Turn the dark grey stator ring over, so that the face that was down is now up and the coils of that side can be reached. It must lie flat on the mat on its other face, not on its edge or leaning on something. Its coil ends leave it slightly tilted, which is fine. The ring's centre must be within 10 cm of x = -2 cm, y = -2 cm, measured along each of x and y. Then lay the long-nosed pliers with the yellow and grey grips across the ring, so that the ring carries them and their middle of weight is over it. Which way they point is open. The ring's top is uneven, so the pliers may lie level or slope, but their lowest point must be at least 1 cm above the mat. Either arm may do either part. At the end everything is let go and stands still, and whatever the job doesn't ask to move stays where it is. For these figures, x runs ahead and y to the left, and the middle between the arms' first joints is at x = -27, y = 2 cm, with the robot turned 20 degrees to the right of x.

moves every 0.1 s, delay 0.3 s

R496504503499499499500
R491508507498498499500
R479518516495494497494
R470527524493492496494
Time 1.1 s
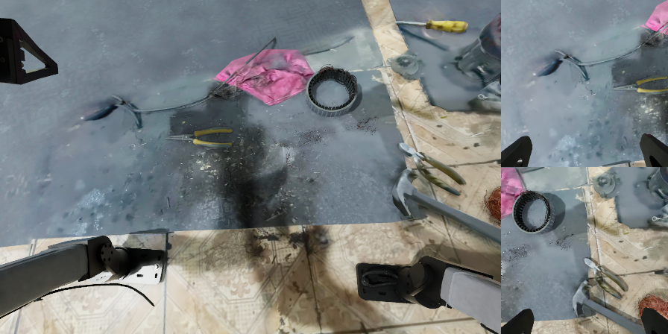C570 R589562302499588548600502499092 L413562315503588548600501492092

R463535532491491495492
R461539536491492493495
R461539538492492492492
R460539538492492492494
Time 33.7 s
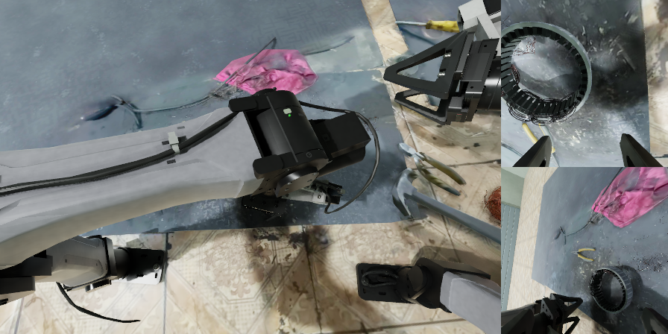C570 R549573308424549543560579515092 L504610282496599515476513404059

R499498499 L485508495497500509500
R499498500 L484504497497500509500
R499498500 L483500500497499508500
R499498500 L478494510497498505500
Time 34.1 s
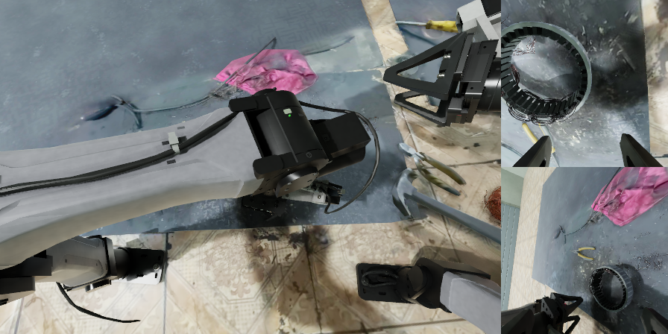C570 R549573307424550542560579515092 L504610282496599515476513404059

R499498500 L473489521497497502500
R499498500 L462488534496495500495
R499498500 L453488541495495498495
R499498500 L448487541494496496493
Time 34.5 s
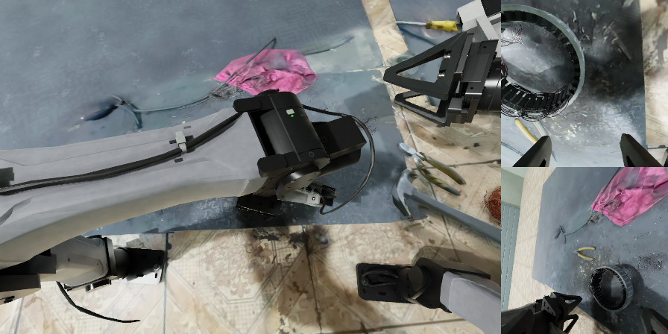C570 R549573307424550542560579515092 L500612283490599512477510403059

R499498500 L450487540494498494500
R499498500 L454488537494499493494
L455490536494500492500
L456491535494500491495
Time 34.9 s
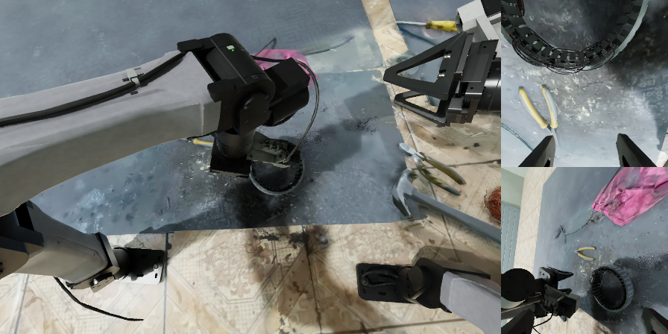C570 R549573307424549542559579515092 L485611298487599509489507401052

L456491535495500490500
L461494532496501490500
L467496529497501490500
L482504522498503490500
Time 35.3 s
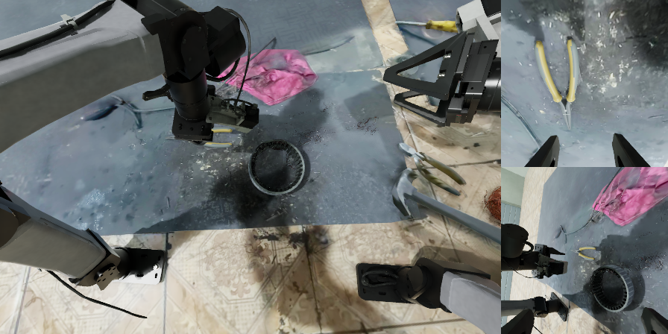C570 R549573307424549542559579515092 L467610312489599502498502400045

L492511518499504491500
L502515511499505492500
L506516506499504493500
L506512503499503494500
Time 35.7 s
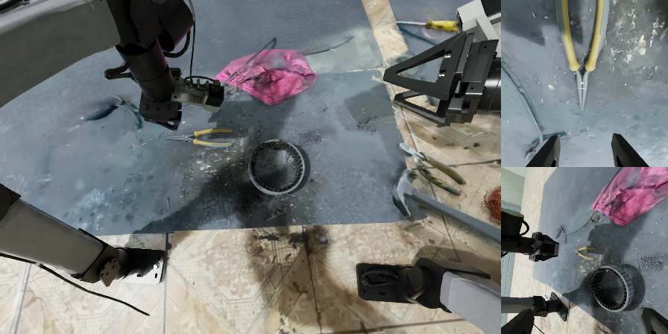C570 R549573307424549542559579515092 L454610321493600499503499400045

L506507503499502494500
L506504503499502495500
L505503501499502495500
L505503501499502495500
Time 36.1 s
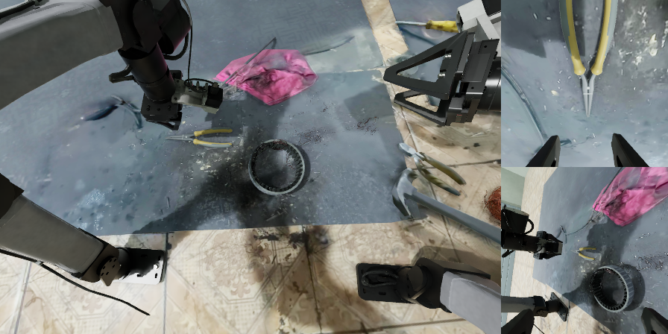C570 R549573307424549542559579515092 L454614322494600499500499400045

L505503501499502495500
L504502500499502495500
L504502500498502495500
L504502500498501495500
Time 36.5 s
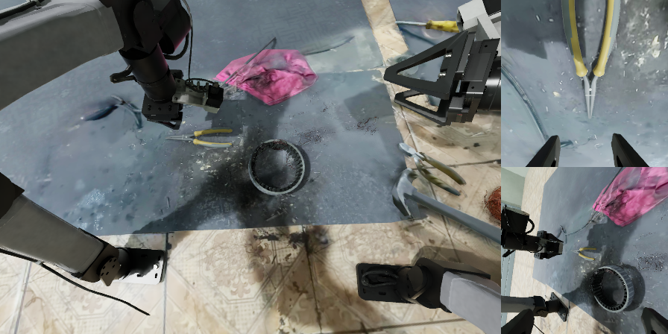C570 R549573307424549542559579515092 L454614323495600500500500400045

L504502500498501495500
L504502500498501495500
L504502500498501495500
L504502500498501495500
L504502500498501495500
L504502500499501496500
L503501500
L502501500
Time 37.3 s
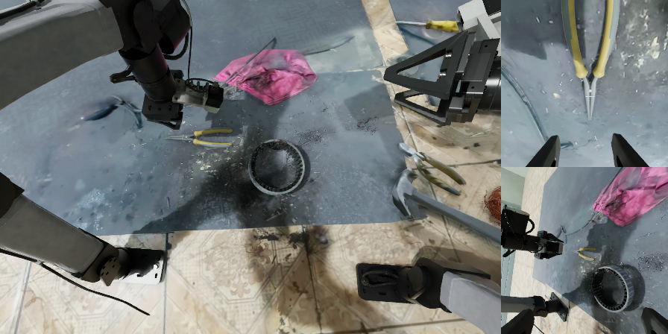C570 R549573307424549542559579515092 L454614323496600499500499400045

hold
hold
hold
L501510498
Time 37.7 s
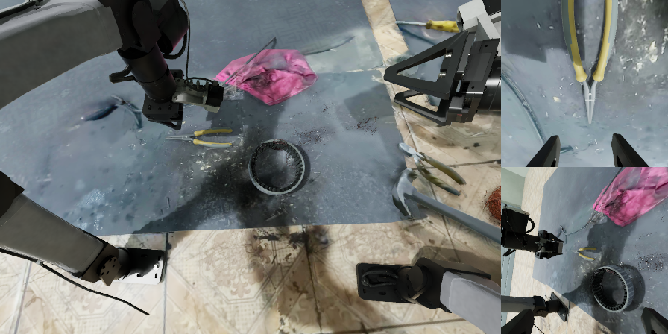C570 R549573307424549542559579515092 L455615323499600499499499400045

L501519497
L501529496500500500495
L503530499501500499495
L505528502
L506524504503500499500
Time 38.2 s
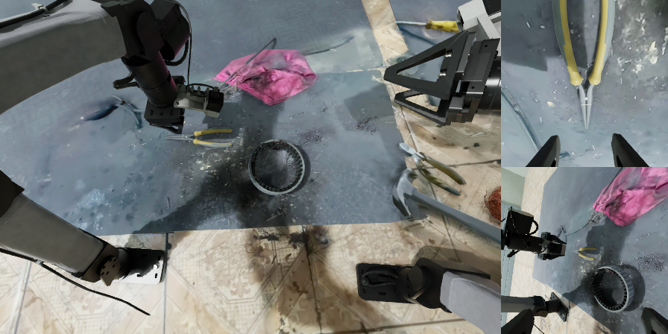C570 R549573307424549542559579515092 L454619321498600497499497400044

L506520505503499499500
L505517505503499499500
L504514505
L504511504
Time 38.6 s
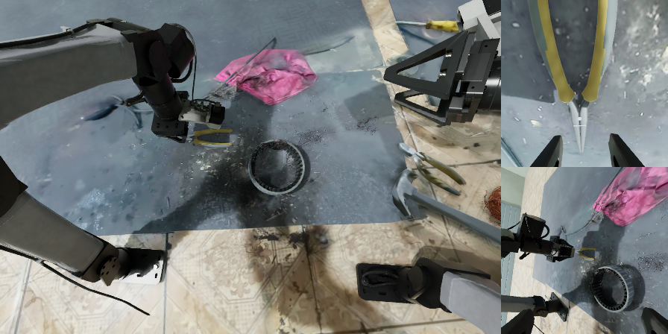C570 R549573307424549542559579515092 L454628320498600496499496400040

L504509503
L503509502
L503510501
L503510501
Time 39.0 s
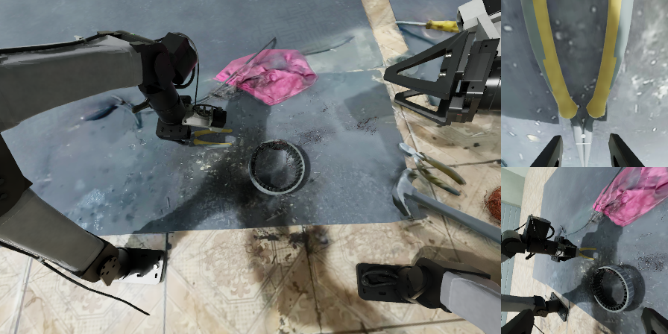C570 R549573307424549542559579515092 L454632321499600498499498400040

L503507501
L502504500
L502501500
L502501500
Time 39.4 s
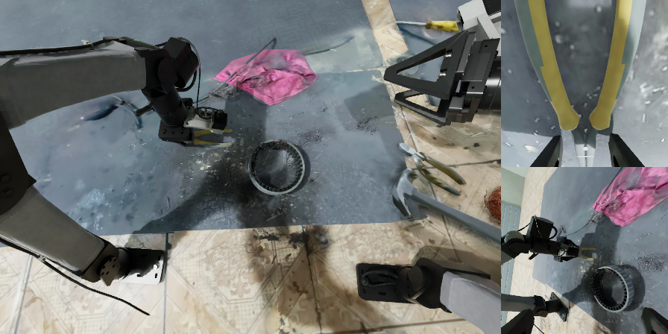C570 R549573307424549542559579515092 L454635321499600498499498400040

L502500500
L502500500
L502500499
L502500499
L502500499
L502500500
L502500499
L502500499
L502500500
L502500499
L502500500
hold
L502500500
hold
L502500499
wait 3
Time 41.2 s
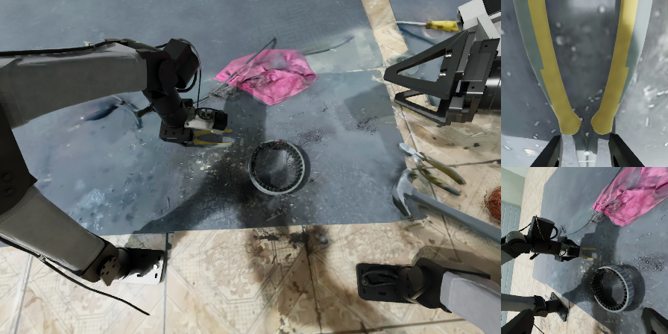C570 R549573307424549542559579515092 L454636321499600498499498400040

hold
hold
hold
hold
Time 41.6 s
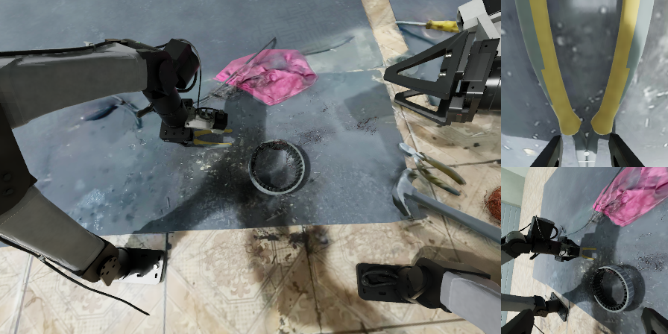C570 R549573307424549542559579515092 L455636321499600498500498400040

hold
hold
L500500500500500500460
L500500500500500500460
L500500500500500500483
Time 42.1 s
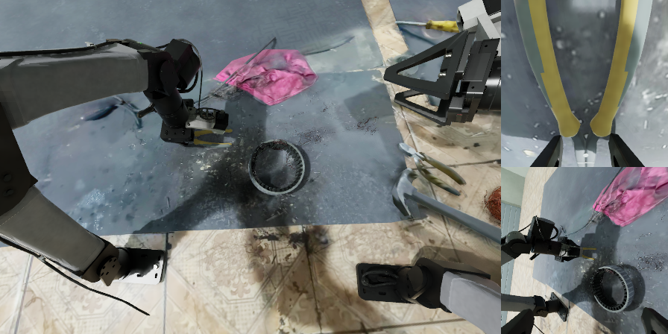C570 R549573307424549542559579515092 L455636321499600499500499400040

L499500499500500500484
L499500499500500500484
L499500499500500500484
L499496499
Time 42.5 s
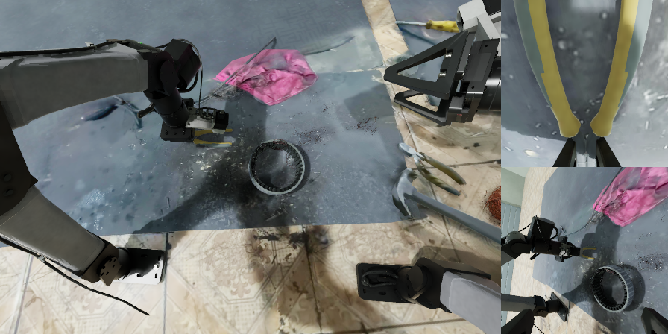C570 R549573307424549542559579515092 L455636321499600499500499400016

L499491499
L499476499
L499461499
L503443498
L508428498502498500490
L518433490504494500490
L525444479504491500490
L522460475503490502490
L523471475503487502490
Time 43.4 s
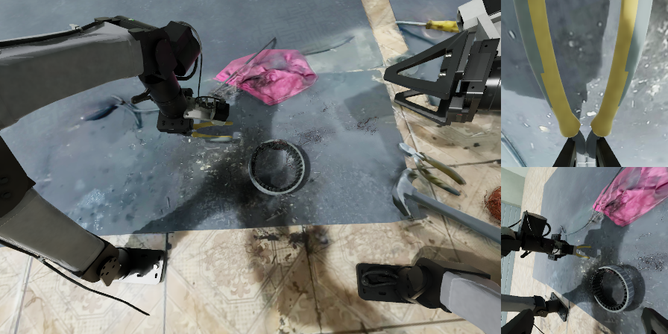C570 R549573307424549542559579515092 L457625322499600498501498400016

L526474480506484502490
L530473482509483501490
L523473489509485501490
L523472491510484500490
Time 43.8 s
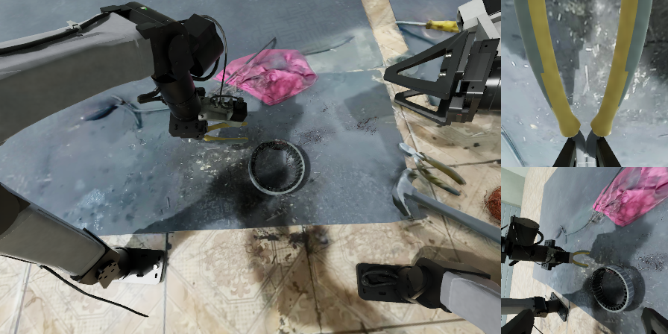C570 R549573307424549542559579515092 L467619314498600498507498400016

L525472491511483500490
L530474488511482501490
L524476490509486500490
L524479491509485501490
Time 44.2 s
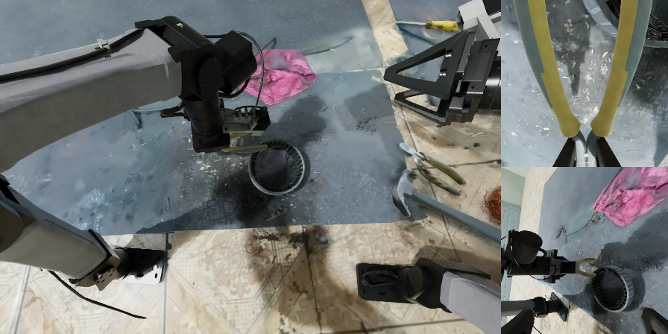C570 R549573307424549542559579515092 L477617307496600500519501402016

L524483491508483502490
L529485488508482503490
L524487491507486502490
L523489491508485503490
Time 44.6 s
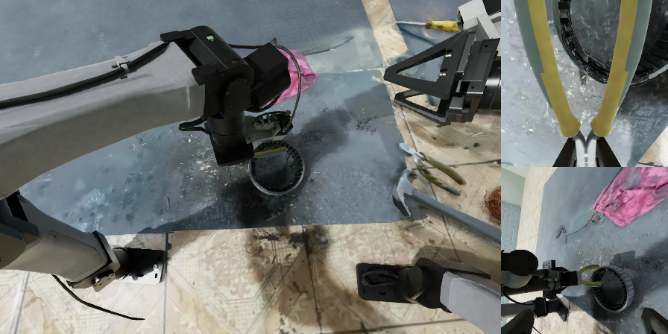C570 R549573307424549542559579515092 L487613301496600505530506405016

L520491493508485503490
L522492495509485503490
L516491497508489502490
L509496501507491502490
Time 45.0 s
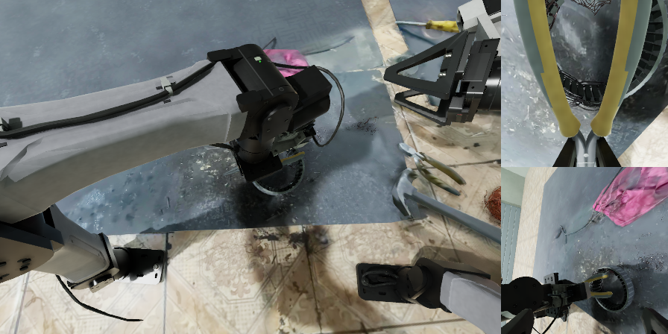C570 R549573307424549542559579515092 L497613295493599507540510409016

L504498505507492502490
L503501507507494502490
L504502506506496501490
L505501507506497500490
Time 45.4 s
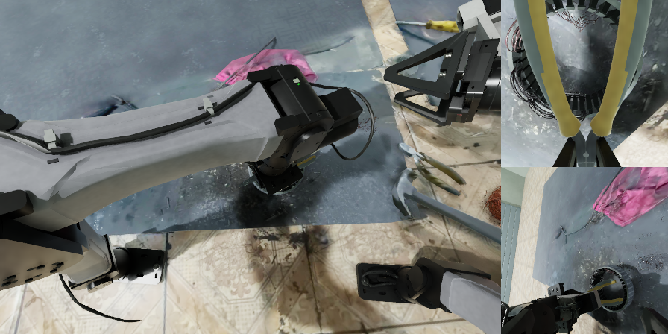C570 R549573307424549542559579515092 L503615291491599509548512413016

L504499509506497500490
L503501510506498500490
L502503510506499500490
L502505510506500500490
